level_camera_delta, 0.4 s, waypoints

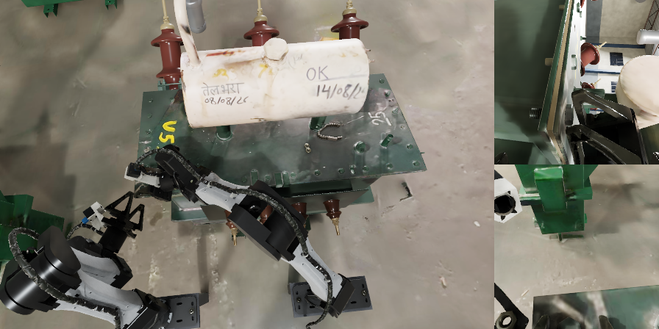R -318 786 259, -88 48 0, 2 3 100, 33. L -332 782 209, 34 12 93, 2 -99 12, 92. Camera 803, -1 92 38, 100 1 0

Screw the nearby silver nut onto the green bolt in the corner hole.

R500500496499498500467 L501499499501500501501
